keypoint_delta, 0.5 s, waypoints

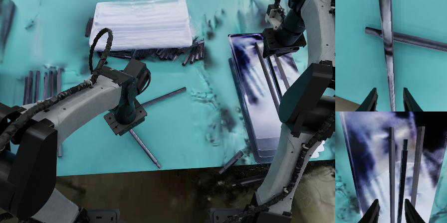R 319 565 463, 3 99 14, 99 -5 10, 37. L -109 663 264, -3 100 1, 80 2 60, 39. Camera 709, 1 90 43, 100 -1 0

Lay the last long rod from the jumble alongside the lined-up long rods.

R500500500496499500504499500 L496528504502499513498501503
